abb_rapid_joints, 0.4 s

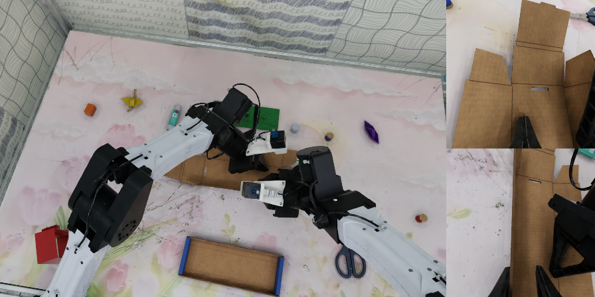R joints 25 104 56 -11 -26 -65, 336 -62 44, 22 59 -77, 96 3 29, 28. L joints -29 142 108 -38 43 46, 398 -60 17, -16 -72 -67, -97 -1 24, 0. Camera 150 12 767, 35 4 -94, 15 -99 1
T_ROB_R: MoveAbsJ [24.9,103.8,55.6,-11.3,-25.9,-65.1], vmax, fine, tool0;
T_ROB_R: g_MoveTo 27.7;
T_ROB_L: MoveAbsJ [-29.5,141.6,108.4,-38.2,42.6,46.3], vmax, fine, tool0;
T_ROB_L: g_MoveTo 0.0;

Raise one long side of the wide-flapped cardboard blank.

T_ROB_R: MoveAbsJ [26.0,101.9,52.4,-11.0,-26.1,-63.7], vmax, fine, tool0;
T_ROB_R: g_MoveTo 8.5;
T_ROB_L: MoveAbsJ [-29.7,141.3,110.3,-42.5,41.2,46.6], vmax, fine, tool0;
